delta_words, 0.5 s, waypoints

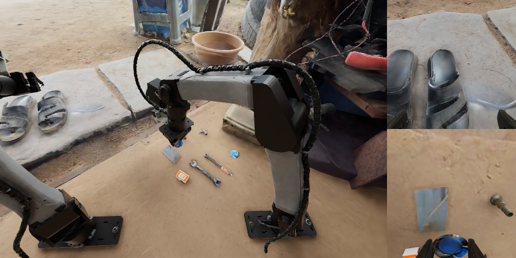R -37 479 358, -3 100 3, 67 0 74, 36. L -578 367 492, -23 59 77, 94 -8 34, 93. Camera 541, 4 75 66, 100 -5 0

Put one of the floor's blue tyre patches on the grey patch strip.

R left 35 down 49 away 1 tipnear 1 cw 2 tipright 1 close 2 L right 0
